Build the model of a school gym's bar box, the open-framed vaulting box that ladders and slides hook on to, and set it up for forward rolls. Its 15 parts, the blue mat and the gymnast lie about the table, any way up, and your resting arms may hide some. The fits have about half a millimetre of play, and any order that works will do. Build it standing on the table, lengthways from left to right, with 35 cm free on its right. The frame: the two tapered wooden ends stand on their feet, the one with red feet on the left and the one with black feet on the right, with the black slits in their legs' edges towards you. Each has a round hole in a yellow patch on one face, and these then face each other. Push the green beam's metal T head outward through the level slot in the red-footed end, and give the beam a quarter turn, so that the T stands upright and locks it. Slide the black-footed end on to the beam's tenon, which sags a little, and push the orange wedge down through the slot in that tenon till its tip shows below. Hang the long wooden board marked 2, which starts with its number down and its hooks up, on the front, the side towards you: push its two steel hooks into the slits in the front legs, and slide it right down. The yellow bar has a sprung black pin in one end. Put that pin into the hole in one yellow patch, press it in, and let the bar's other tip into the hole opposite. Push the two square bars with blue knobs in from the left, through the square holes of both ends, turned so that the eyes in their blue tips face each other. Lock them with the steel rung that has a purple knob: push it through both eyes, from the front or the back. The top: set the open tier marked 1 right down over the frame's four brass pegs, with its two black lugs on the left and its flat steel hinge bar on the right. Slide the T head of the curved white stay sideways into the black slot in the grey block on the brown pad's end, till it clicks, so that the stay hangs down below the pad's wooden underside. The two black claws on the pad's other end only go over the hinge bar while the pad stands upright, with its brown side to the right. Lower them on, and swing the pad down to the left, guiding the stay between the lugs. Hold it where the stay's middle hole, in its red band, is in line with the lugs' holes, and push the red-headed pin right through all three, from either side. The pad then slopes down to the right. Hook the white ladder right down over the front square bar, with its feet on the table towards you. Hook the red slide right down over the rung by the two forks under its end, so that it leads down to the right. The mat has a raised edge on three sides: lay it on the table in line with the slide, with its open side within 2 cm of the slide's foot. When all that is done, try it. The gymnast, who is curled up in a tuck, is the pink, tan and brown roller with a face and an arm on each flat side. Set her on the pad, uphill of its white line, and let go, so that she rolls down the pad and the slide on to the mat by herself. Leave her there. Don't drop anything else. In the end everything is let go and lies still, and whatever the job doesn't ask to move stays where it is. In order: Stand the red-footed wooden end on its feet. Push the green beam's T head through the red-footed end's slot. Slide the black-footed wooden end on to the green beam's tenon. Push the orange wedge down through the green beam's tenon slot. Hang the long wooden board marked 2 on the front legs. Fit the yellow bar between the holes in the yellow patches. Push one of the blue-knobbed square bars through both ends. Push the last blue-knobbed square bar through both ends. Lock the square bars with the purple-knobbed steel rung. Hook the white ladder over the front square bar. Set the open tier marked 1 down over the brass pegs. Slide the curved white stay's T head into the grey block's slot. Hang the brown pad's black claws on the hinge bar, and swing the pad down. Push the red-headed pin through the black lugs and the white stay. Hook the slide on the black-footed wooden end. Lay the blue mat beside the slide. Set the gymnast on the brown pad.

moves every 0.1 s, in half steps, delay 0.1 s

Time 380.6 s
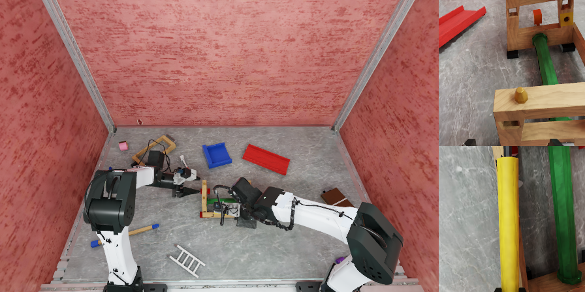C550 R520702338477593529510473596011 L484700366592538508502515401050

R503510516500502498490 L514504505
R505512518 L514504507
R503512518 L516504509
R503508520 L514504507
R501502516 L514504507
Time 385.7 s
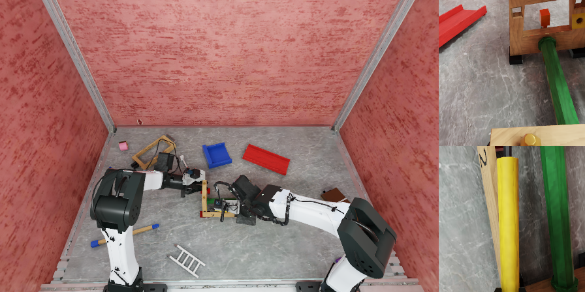C550 R521705342478593529511473596011 L492703368592538509504515401020

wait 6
R502502502500504500490
R502502504500510502490
R496502504500508500490
R492502504500508500490
R488500503
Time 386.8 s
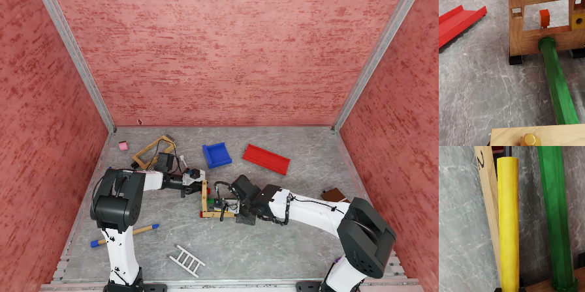C550 R520705342478593529512473596011 L492703368592538509504515401020

R488500501
R490500499
R490502497
R494502494
R496502494
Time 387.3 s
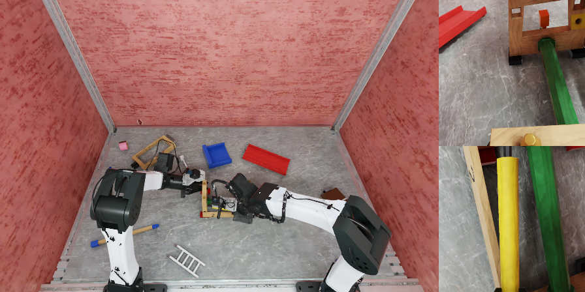C550 R518705343478593529514474595011 L492703367592538509503515401020

R498502494
R498502494
R498502494
R498502496
R498502496
R498500496
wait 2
R498500498502498498490
R494500500
R492500500
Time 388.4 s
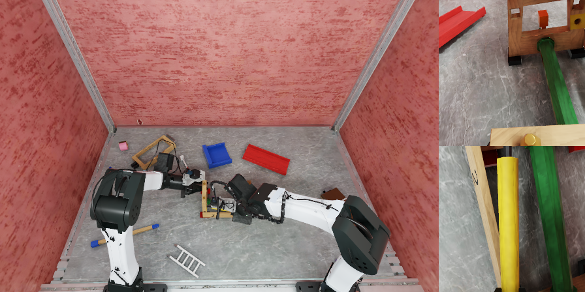C550 R518705343478593529515474595011 L492703367592538509503515401020

R488500501
R484500501
R482498503
R480498503
R482498503
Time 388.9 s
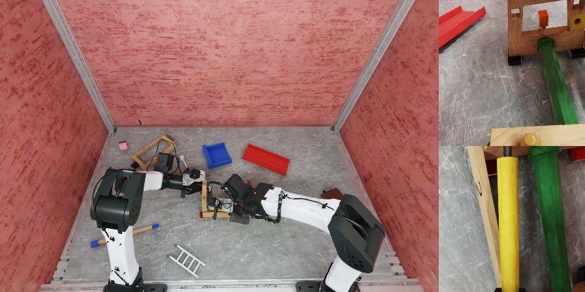C550 R515705343479593529513474596011 L492703367592538509503515401020

R486498503
R490498501
R494498502
R494498502
R494498502
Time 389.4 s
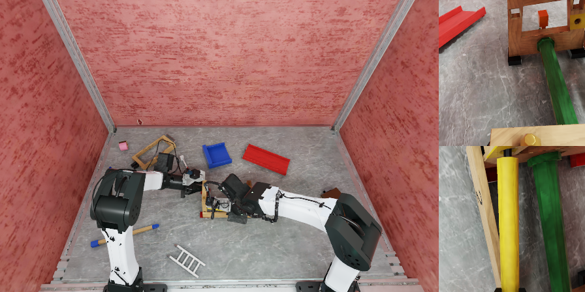C550 R514705343479594529513474596011 L492703367592538509503515401020

R494500502
R494500502
R494500502
R494500502
R494498502
R494500502
R496498502
R496498504
R496498502
R496498502
R496498502
R496498502
R496498504
R496500504
R496500502
R496498504
R496500504
R496498502
R496498504
R496498504
R498498506502496502490
R499498510502492502490
R501498514502488500490
R503498518502486500490
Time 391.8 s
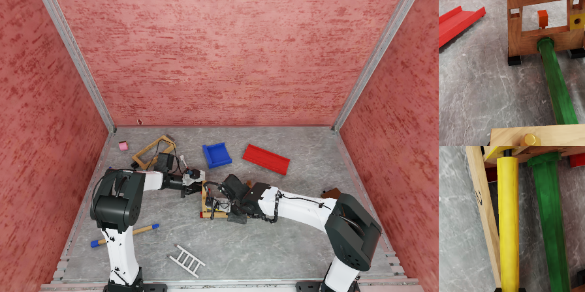C550 R514705343480593529512473595011 L492703367592538509503515401020

R501500518502482502490
R501500518500482502490
R499500518500480502490
R499500518500480502490
R499500516500484502490
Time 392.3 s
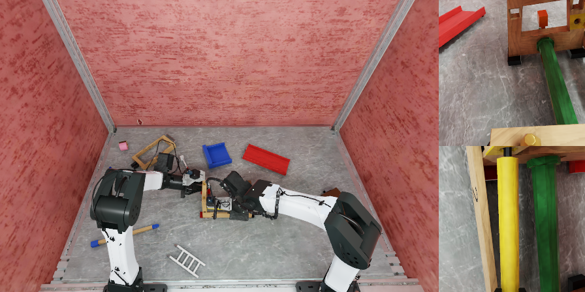C550 R514705345478593528505472596011 L492703367592538509503515401020

R499500510500490502490
R498500508500494502490
R498500506
R500500506
R500500504
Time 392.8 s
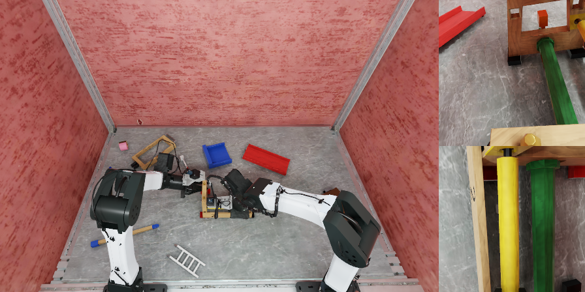C550 R514705346477593527499472596011 L492703367592538509503515401020

R500500504
R500500504
R500500504
R500500504
R500500504
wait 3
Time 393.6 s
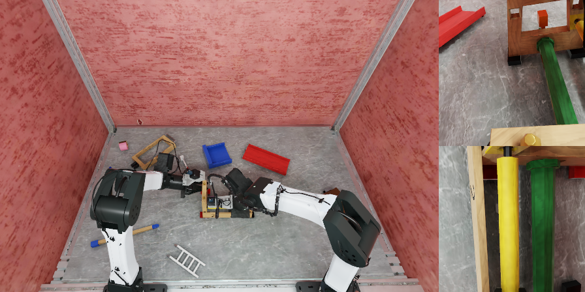C550 R514705346476593526498473596011 L492703367592538509503515401020

hold
hold
R498500502502500502514
R498498502502500502512
R500500502500500502511
R504502496
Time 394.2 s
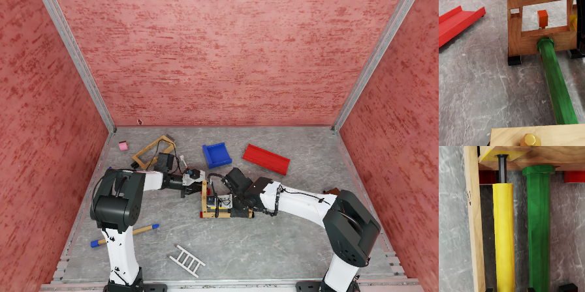C550 R513705347474593527498471596022 L492703367592538509503515401020

R508504494
R508504494
R508504494
R508504494
R508504494
R508504494
R508504494
R508504494
R508504494
R508504494
R506504494
R504502496
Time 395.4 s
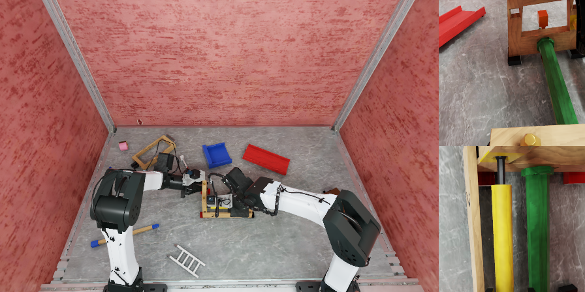C550 R513705347474593527499472596022 L492703367592538509503515401020

R504502496
R504502498
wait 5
R502500498500500498510 L500502502502500502520
R502500498500500498509 L498502504502500502520
R500500498500500498505 L498502504502500502517
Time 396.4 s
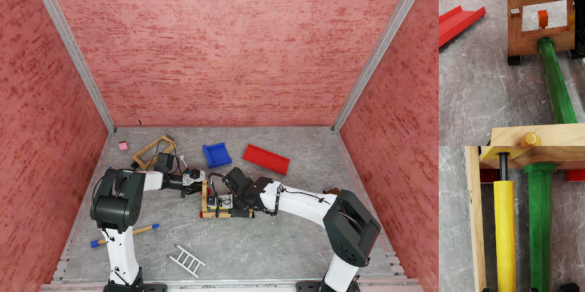C550 R514705347474593526498473596029 L492703367592538508503514401029

L498502506
L500502508506500502500
L500500508508500502500
R500492498 L494498508508500502500
R502484496 L488496507508500502500
R508466492 L474492507508500502500
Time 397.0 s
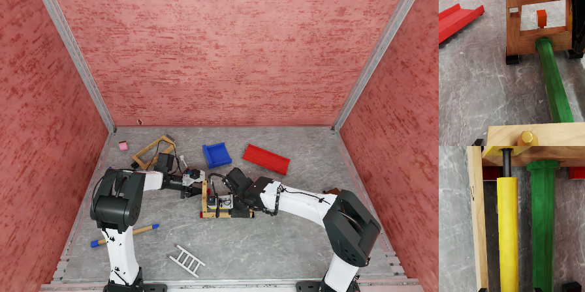C550 R514705346475594525498473596031 L492704366592538508503512401038

R511448491 L460484508508500502500
R513430491506500504500 L441480509510498505500
R511416491508500506500 L430478506512498507500
R506430496508500506500 L420484506511494513500
R502452498506500504500 L414490505511490519500
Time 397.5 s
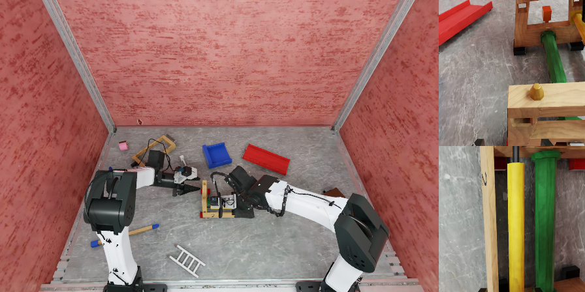C550 R517699344476594525498474597031 L482700368591540512507513401038

R500472502 L428498502509492521500
R498480502 L424506504509488527500
R496478504 L418512505506486532500
R494478504506500504500 L405514507506482536500
R494478506506500504500 L398514502504482540500
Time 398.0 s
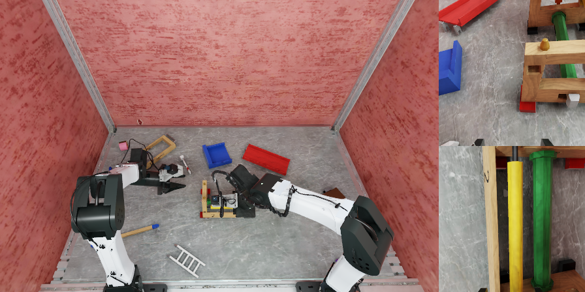C550 R518697343476594524498475597031 L468697369586546521515517403038

R496478506506500504500 L396514498504482540500
R496478506506502504500 L396514494502484542500
R494478506506500504500 L424516494500490534500
R494478506506500504500 L425516488498490534500
R496478506506500504500 L419516482496490536500
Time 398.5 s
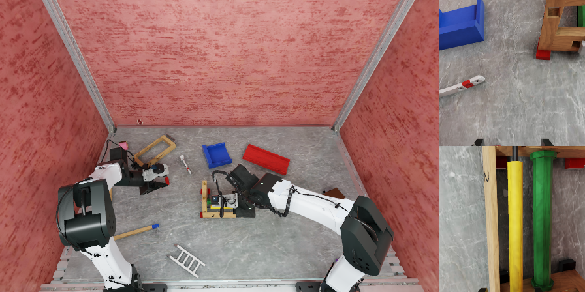C550 R518697343476594524498475597031 L451696369574559532524521405038

R496476506506500504500 L401514477496486538500
R494478506506500504500 L419514482496490534500
R494478506506500504500 L421514476494492534500
R494478506506500504500 L418514467492492536500
R494478506506500504500 L404512461490488538500
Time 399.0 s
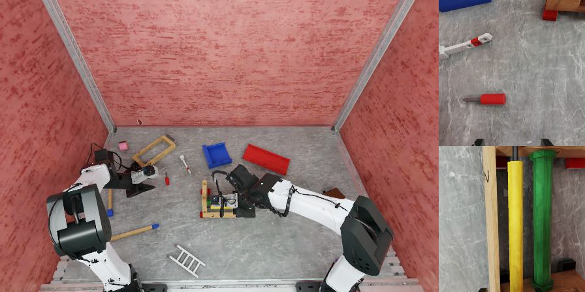C550 R518697343476594524498475597031 L440696366563568536529522407038

R494476506506500504500 L420510468492492532500
R496478508506502504500 L424514462490494532500
R496480506504502504500 L422516454486494533500
R498484504 L411516445484492535500
R498484504 L428514454486494529500
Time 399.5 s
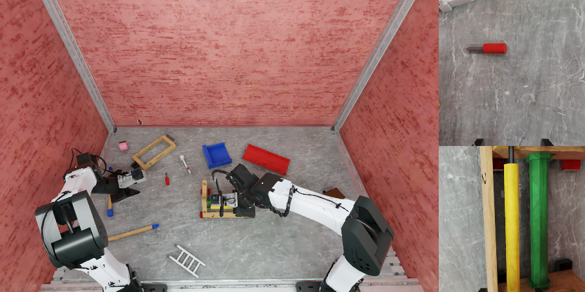C550 R518697344476594525498474596031 L424695360549579538535523409038

R498486502 L431516448482496529500
R496486502 L429520440480496529500
R496486502 L418518429478494531500
R498486504 L433516440480496527500
R498486504 L439520435477498525500
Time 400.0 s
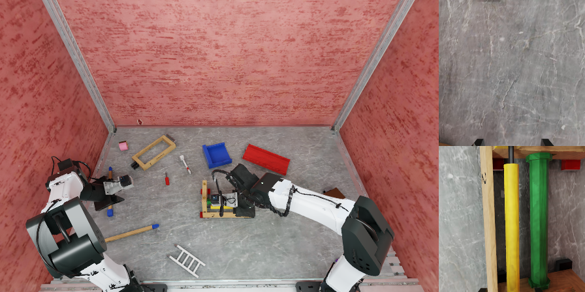C550 R518697344476594525498474596031 L412695351535586537539522411038

R498484504 L440522427475498525500
R496486502 L431524414471496526500
R496486502 L444522429475498523500
R496486502 L452528421471500520500
R498486504 L455532413469500518500
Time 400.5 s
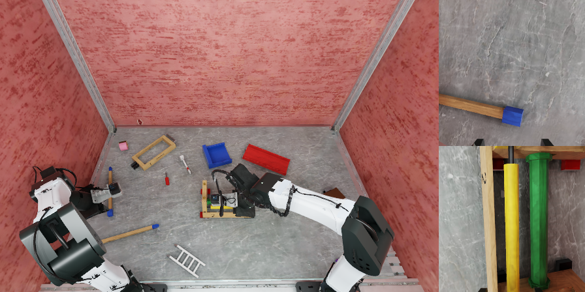C550 R518696344476594525498474596031 L401696342523592531543519412038

R498486504 L447536399465498518500
R498486502 L461532414469500514500
R496488502 L468534418469502512500
R498488502 L476534423469504510500
R498490502 L476532423469502508500
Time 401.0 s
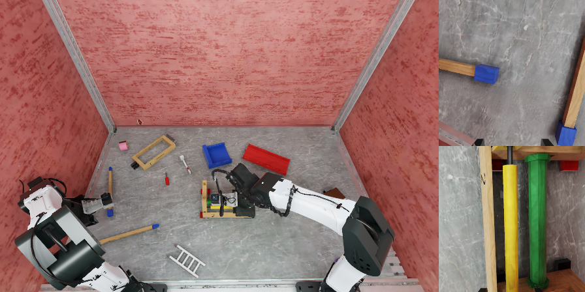C550 R518696344476594525498473596031 L394699331516596522546512412038

R498490502 L478530427471502508500
R498490502 L482526435474504507500
R498490502 L489524445476506505500
R498490502 L493522452478506503500
R498490502 L495522452478506503500
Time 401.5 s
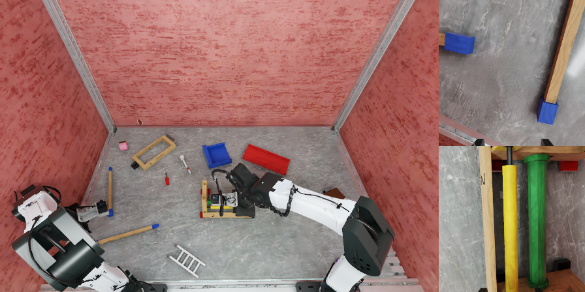C550 R518696344476594525498473596031 L390701324512598515549508413038

R498490502 L495524450478506501500
R500494502 L497524450478506501500
L497524450478506501500
L499524452478506499500
L498522456480506499500
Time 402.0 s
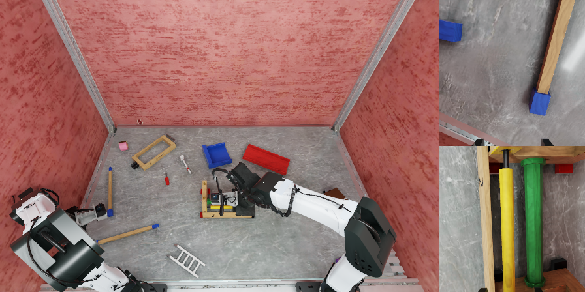C550 R517695344475593526498472596031 L389702320510599511549505413038

L502520462482506499500
L504520464482506499500
L504520466482506499500
L504518468482506499500
L504518468484506499500
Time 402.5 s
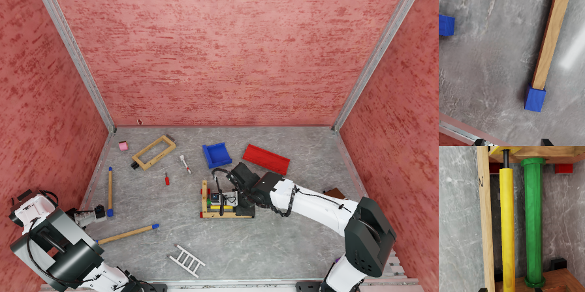C550 R517695344475593526498472596031 L388702319510599510549504413038

L504518470484506499500
L504518470484506497500
L504516470484506499500
L504516470484506499500
L504516470484506499500
L504516470484506499500
L504516470484506499500
L503516474486506497500
L503512480490504497500
L501510488492502498500
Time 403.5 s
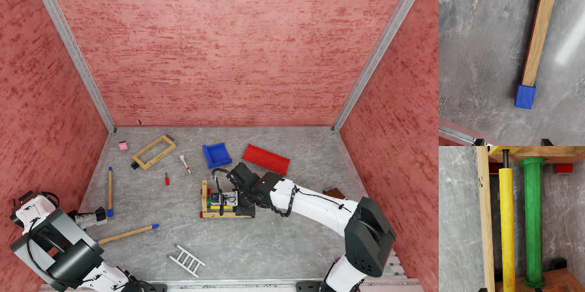C550 R517695344475593526499472596031 L389703317509599506548501412038

L502510492494500498500
L502508492
L502508494
L502508494
L502508496
L502508496
L502508496
L502508496
L502508496
L502508496
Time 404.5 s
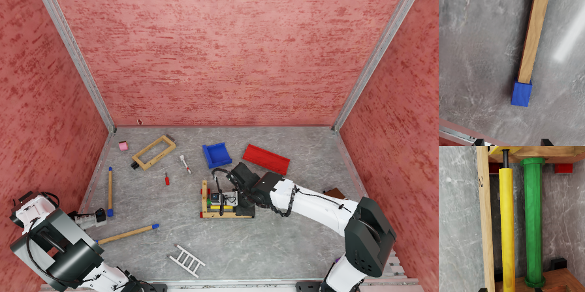C550 R517695344475593526499472596031 L388704316509599504547499412038

L502506496
hold
hold
hold
L506524496500500498511
L510542495502500498511
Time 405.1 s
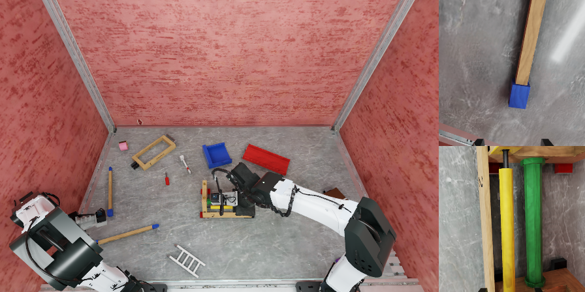C550 R517695344475593526499473596031 L389705315510599503547498412040

L508546498502500498507
L498540508506502502500
L491532516508502506500
L491520516508502506500
L491518516508502504500
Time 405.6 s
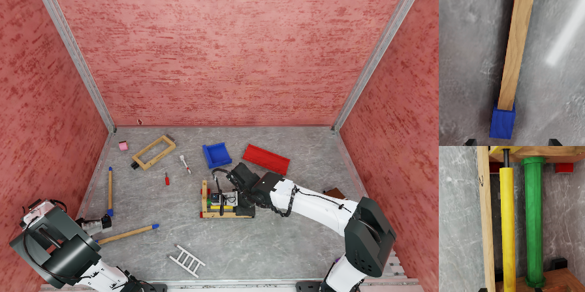C550 R517695344475593526499473596031 L392713313513599501547495412048

L491518516508502504500
L495520514506502502500
L497520514506502502500
L497518516506504502500
L497520516506504502500
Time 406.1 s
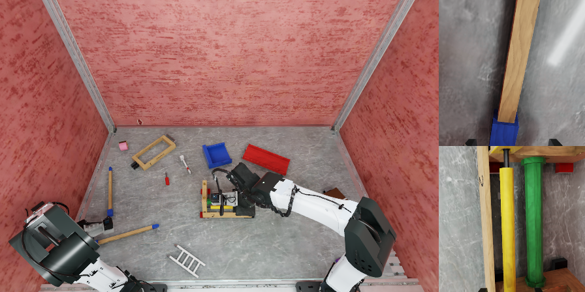C550 R517695344475593526499473596031 L391716313512599502547496412048

L497516516506502502500
L497510514506502502500
L497504514506502502500
L497502514
L497500514
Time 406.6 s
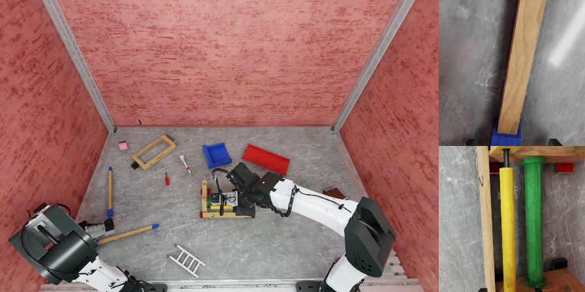C550 R517695344475593526499473596031 L391718313511599502547496412048

L499500512
L499500512
L499500512
L499500512
L499500512
L499500512
L499500510
L500500506
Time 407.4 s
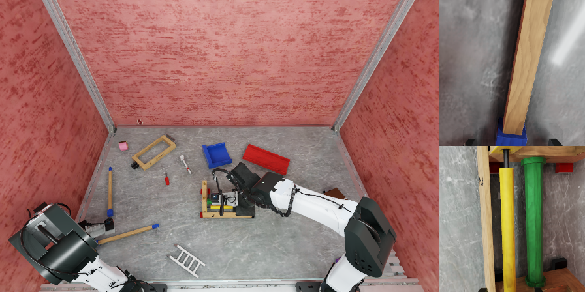C550 R517695344475593526499473596031 L391719314511599503547497412048

L500500506
L502500506
L502500504
L502500504
L502500504
L502500504
L502500504
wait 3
